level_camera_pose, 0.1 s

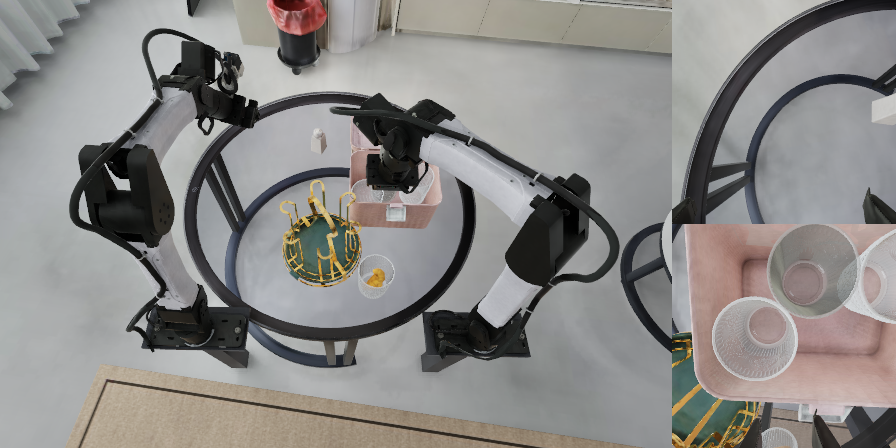R 111 653 460, -2 97 26, 100 3 0, 26. L -234 647 675, 20 77 61, 95 0 -31, 91. Camera 833, 1 87 49, 100 -1 0
R528663365498597526600503500026 L442662419520577561595500469091

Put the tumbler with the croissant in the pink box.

R531664346497597523599500514027
